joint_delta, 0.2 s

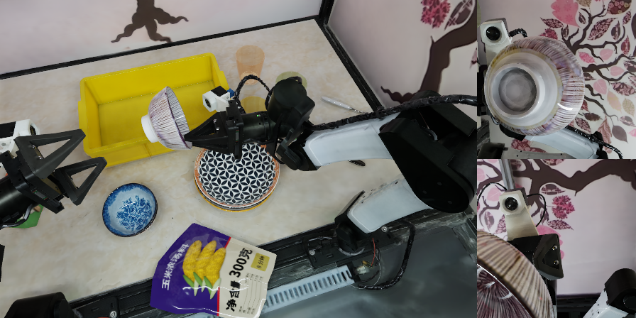R joints 29 81 26 63 -59 103, 221 -23 227, 5 100 6, -12 7 -99, 3. L joints -7 34 29 7 61 -89, 187 138 305, 39 -92 2, -5 0 100, 76. Camera -112 -12 711, 48 -15 -87, -29 -96 0

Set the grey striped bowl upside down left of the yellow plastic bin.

R500487490582495508497 L499505509491512495499
